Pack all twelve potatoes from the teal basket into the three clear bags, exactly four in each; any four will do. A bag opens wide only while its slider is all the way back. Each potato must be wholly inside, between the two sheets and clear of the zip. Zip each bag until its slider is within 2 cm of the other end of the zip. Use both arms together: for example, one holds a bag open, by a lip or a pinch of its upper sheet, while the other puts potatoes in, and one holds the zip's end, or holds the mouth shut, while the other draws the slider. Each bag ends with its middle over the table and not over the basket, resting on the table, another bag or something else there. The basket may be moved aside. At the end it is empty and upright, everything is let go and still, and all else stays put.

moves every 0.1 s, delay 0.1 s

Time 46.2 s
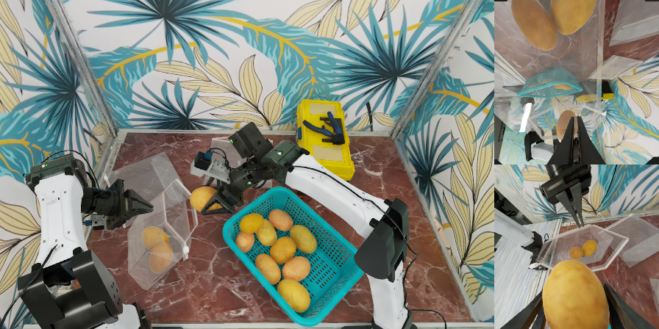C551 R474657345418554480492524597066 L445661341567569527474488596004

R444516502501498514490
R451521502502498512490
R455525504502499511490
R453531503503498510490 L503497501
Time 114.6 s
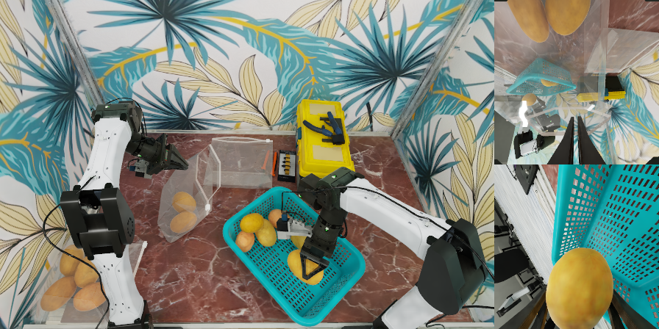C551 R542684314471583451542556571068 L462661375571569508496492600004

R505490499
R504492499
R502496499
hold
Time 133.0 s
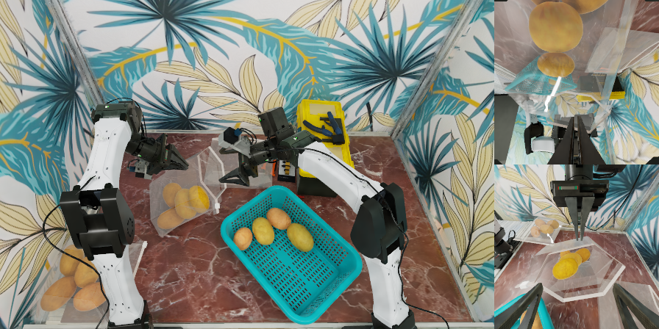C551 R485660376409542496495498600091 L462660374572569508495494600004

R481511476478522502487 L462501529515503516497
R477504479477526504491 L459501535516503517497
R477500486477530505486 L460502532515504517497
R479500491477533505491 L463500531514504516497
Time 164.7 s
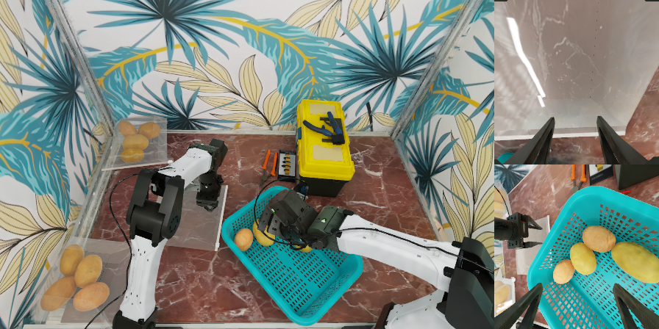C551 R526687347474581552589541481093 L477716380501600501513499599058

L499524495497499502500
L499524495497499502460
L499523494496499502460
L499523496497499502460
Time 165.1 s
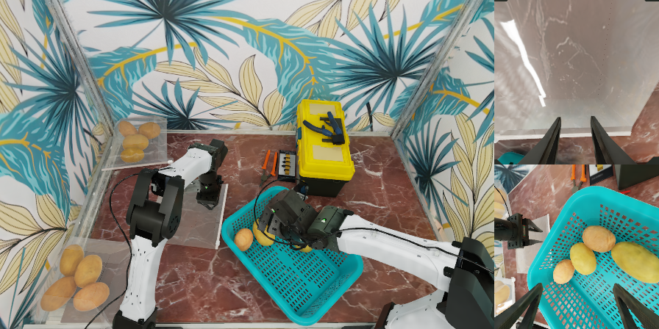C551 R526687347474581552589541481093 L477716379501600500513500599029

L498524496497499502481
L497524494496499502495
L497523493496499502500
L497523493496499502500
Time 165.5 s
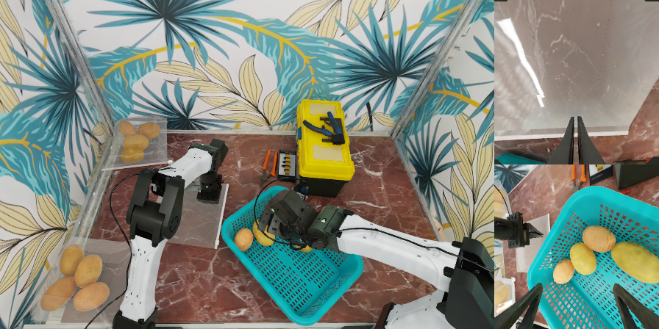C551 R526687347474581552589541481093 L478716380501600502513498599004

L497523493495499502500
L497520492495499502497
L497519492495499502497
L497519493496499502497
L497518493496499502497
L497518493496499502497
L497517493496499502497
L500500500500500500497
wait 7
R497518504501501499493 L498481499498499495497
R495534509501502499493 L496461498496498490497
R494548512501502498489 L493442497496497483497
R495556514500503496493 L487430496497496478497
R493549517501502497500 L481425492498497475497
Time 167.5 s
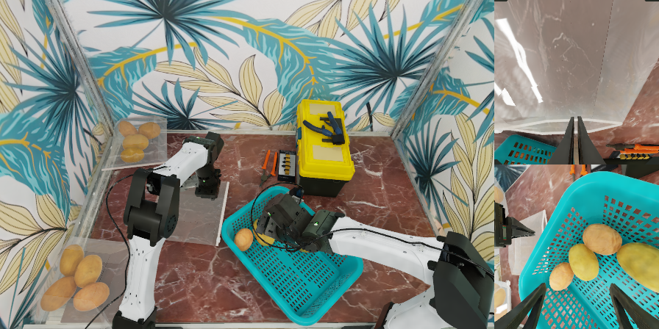C551 R524696348474581552589541481082 L477709381511599500511499599004

R491541522503502499500 L482423489499498472497
R493537524503502500500 L484426487500499470497
R494537523 L486429485500499469497
R497527515 L488430485500499468497
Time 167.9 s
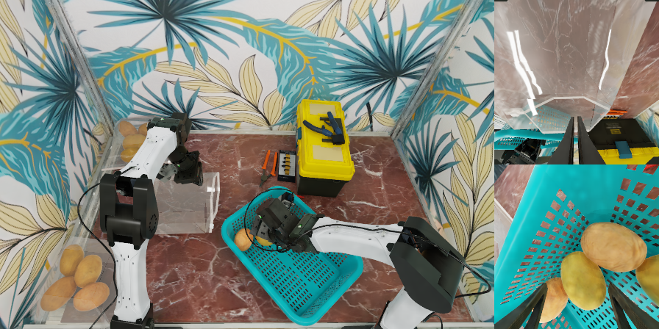C551 R520707354475581553589540480080 L468688382535594502504497600004

R499517508 L489428486501500468497
R500508503 L497445487501501476497
R501507501 L503464487500502484497
R501507501500499499467 L509483487498502491497
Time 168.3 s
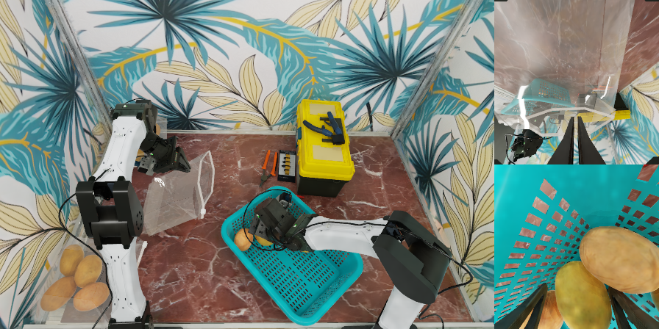C551 R520711357476581554589540480080 L462672381557582505500494600004

R501507501500500499467 L508488490499502494497
R500506501500500499478 L506489493500501495497
R501506500500500499478 L505490494500501496497
R501506500500500499478 L503491495
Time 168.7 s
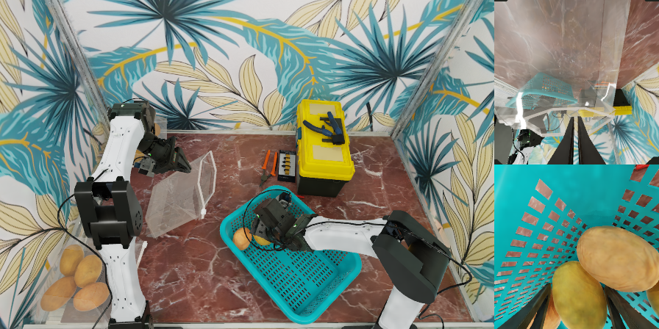C551 R520712357476580555589540480070 L463670379561579503501495600004

R504493494 L502492496
R508479489 L501494498
R511465483 L500495500
R513451481 L500498501
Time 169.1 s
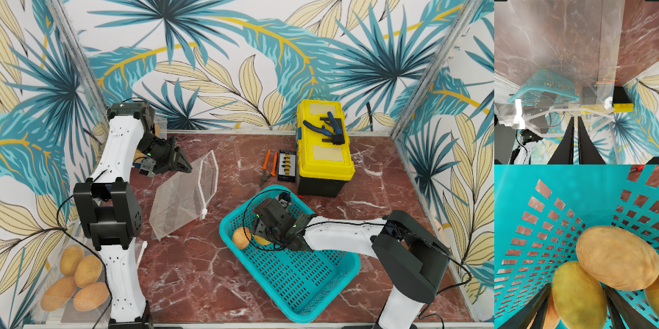C551 R520711357476581554590540480070 L464668378563578503502495600004

R511438479
R509433479
R510431478 L499500502
R513432477 L499501502
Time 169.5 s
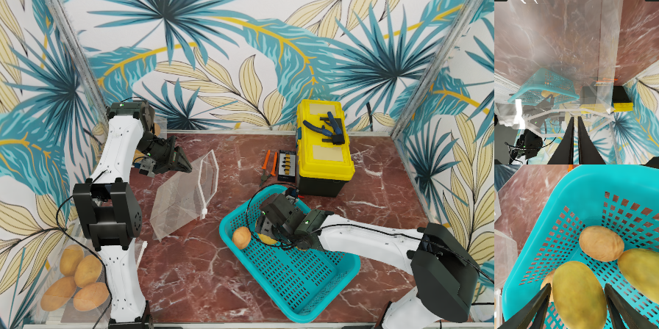C551 R522696352475581554590540481070 L464668378563578503502495600004

R513451482
R512470487 L500502501
R510485492499502498490
R507489494 L499502501
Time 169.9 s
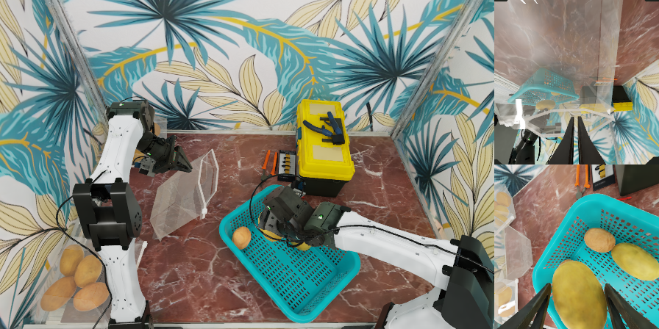C551 R524684348476581554590540481070 L464667378563578503502495600004

R504487496 L499502501
R502485497
R501485498502502502490
R500486500502501502490
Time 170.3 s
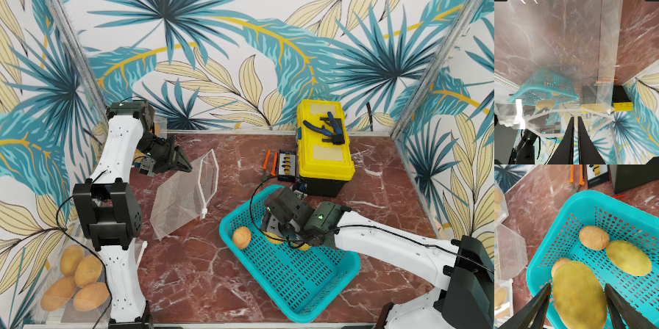C551 R525684346478582553591537480070 L464667378563578503502495600004

R500490501
R500497501
hold
hold
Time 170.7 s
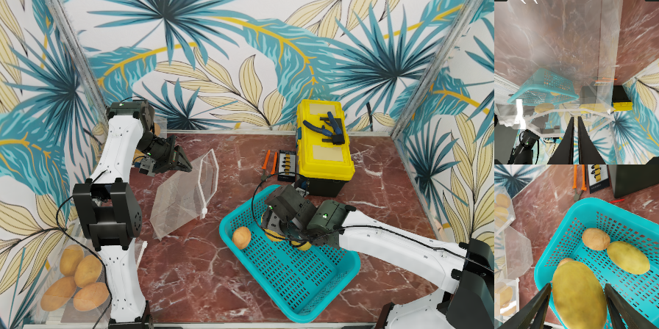C551 R525681347477581554590539480070 L464667378563578503502494600004

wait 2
R491492507504483500490
R482484514507466500490
R472475519510452501490
R466468522513443503490
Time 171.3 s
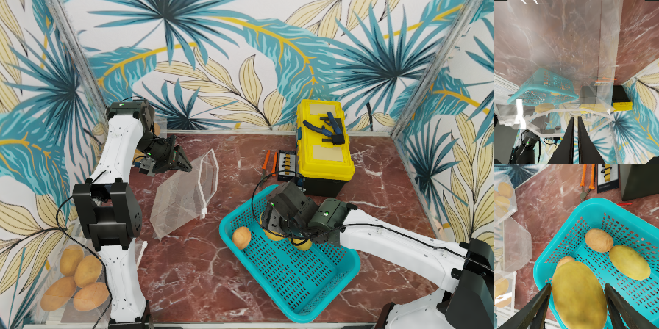C551 R524680348471581552593537494070 L464667378563578503502494600004

R457465521516438505490
R453471519517435504490
R451477519524438505490
R451478519530441507490
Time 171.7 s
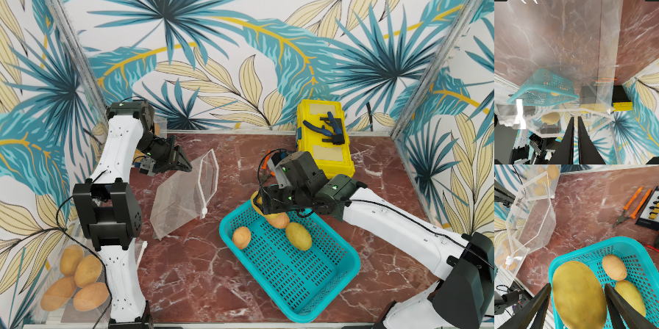C551 R515669358446573541582535544070 L464667378563578503502494600004

R451477519535443511490
R449472523539444514490
R448468526541445517490
R448467526542445518490
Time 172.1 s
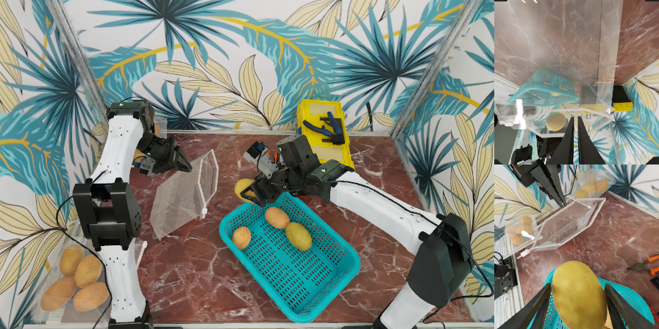C551 R503666366426561527548520586070 L464668378563578503502495600004

R449474520538450517490
R452484513534455515490
R455503502523467512490
R458518497513478509490
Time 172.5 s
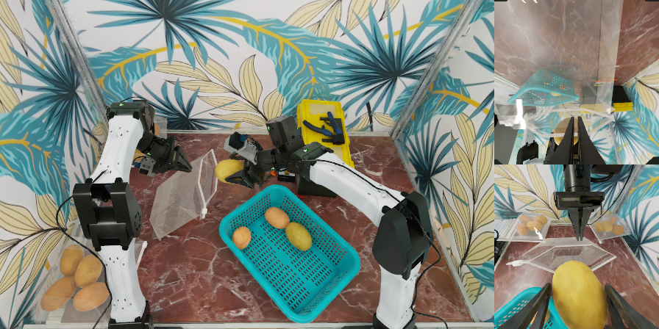C551 R489660375412546512508490599070 L464668378563578503502495600004

R460526493507486507490
R458526490504489506490
R459523491503491507490
R462523495503493506490
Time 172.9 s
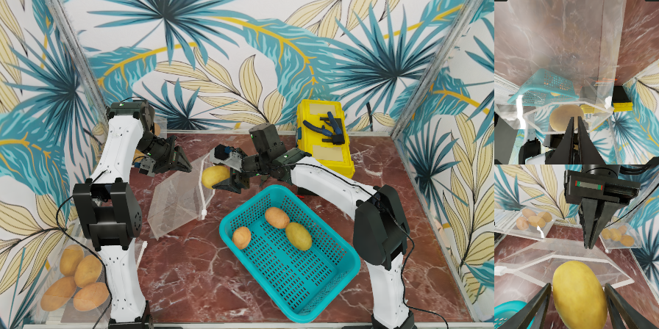C551 R478670374410544505497484599070 L464668378563578503502495600004

R462523498502495506490
R462524499502497506490
R462525498501497505490
R462526497501497505490
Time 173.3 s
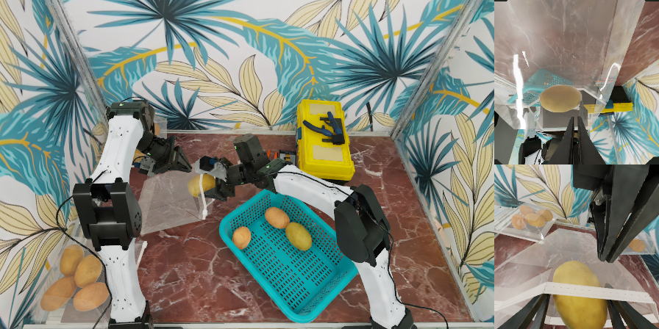C551 R468679373410543503495483598069 L463668378562578503502495600004

R471516497500497505490
R478507493500496505490 L503498501
R483500489500495505490 L505496501500499497497
R485498489500495505490 L505496501500499497497
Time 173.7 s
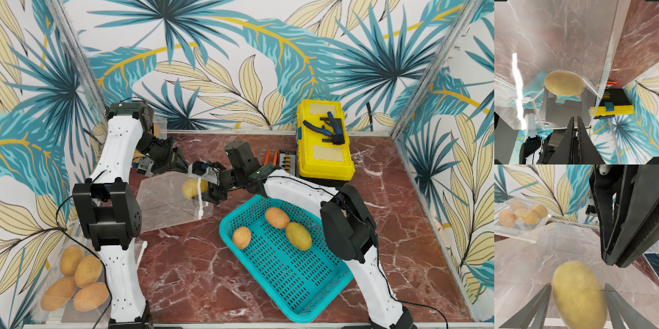C551 R464685375410543505497482598069 L462669378560580503502495600004

R485498488500495505514 L505496501500499497497
R485498488500494505514 L505496501500499497497
R486499489500494505512 L505496501500499497497
R486499489500494505500 L506496499
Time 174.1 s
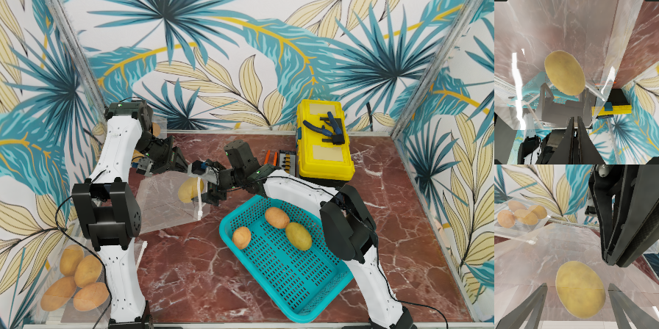C551 R464684375410543506498482598081 L462669378560580504501495600004

R487498488500494504500 L508496499500501497497
R488497487500494504500 L509495499500501497497
R504483488500494504500 L510495499500501496497
R520470488500494504500 L510494499500501496497
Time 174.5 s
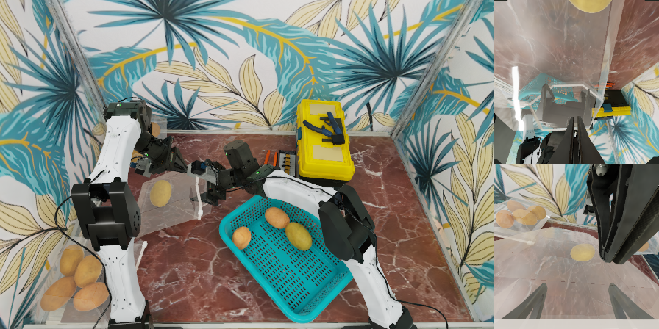C551 R463685376410542506498482598081 L461669378559580504500495600004

R535458489500494504500 L510494499500501496497
R548446490500494503500 L509495500501501496497
R555445492500495503500 L503498501
R560455491499496501500 L497501500
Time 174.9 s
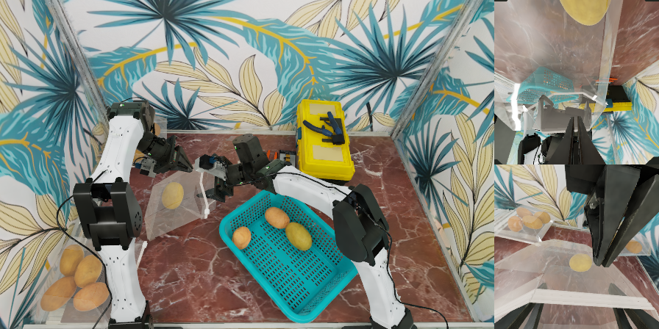C551 R470674374408539505497481598081 L465667378564576503501496600004

R564487484494508491506 L493503499501501504497
R567515480488521482506 L492503499501501505497
R572541475484533474509 L492503499501500504497
R575552474482540471506 L493503499501500504497
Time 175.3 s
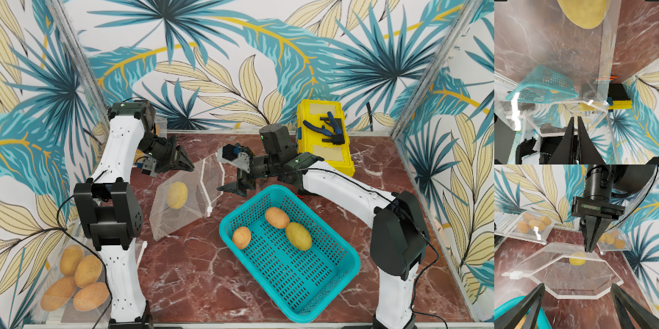C551 R487663370410542513505481598088 L465667378565576503501495600004

R578554475487549470500 L495502499501501503497
R581551477492555469500 L496501499
R584547479498557471500 L497499499
R588543482503557472500 L498499499
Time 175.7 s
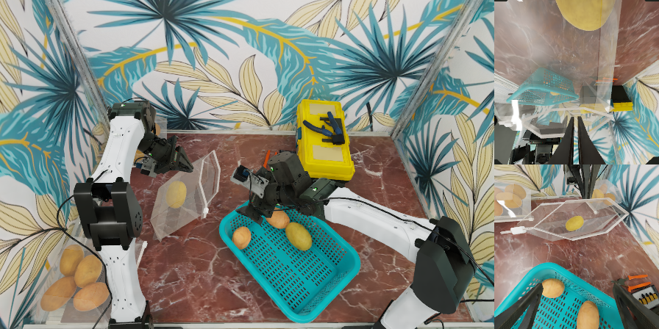C551 R503674359435564540540484590092 L464668378563577503501495600004

R590543485506552476500 L498499499
R590542486509547478500 L498499500
R571531493507534484500 L499499500
R551518499505522488500 L499498500
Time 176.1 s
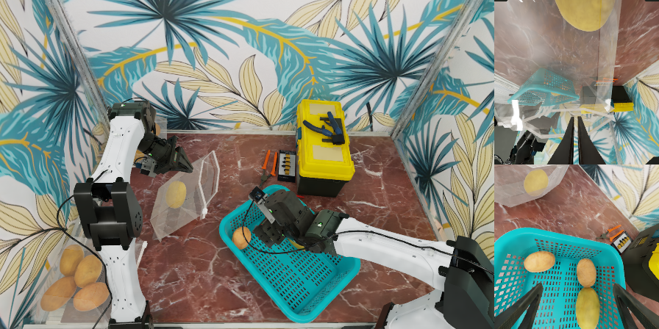C551 R521684352471571564569469565092 L464668378563578503502495600004

R534508504503513492500 L499498500
R526507501501508494500 L499498500
R523509499500506494500 L499498500
R522510498499505494500
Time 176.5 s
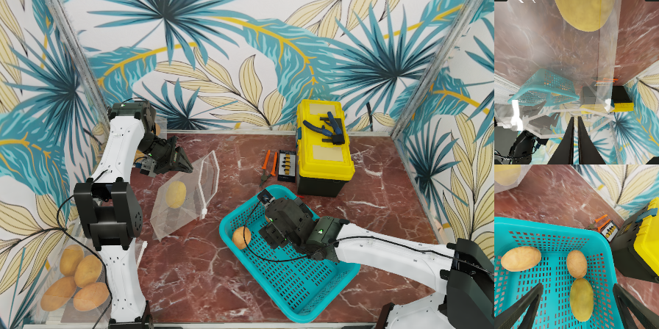C551 R527685353481568571576464555092 L464668378563578502502495600004

R519510498499503494500
R514508499498502495500
R508505499499501497500
R504502500
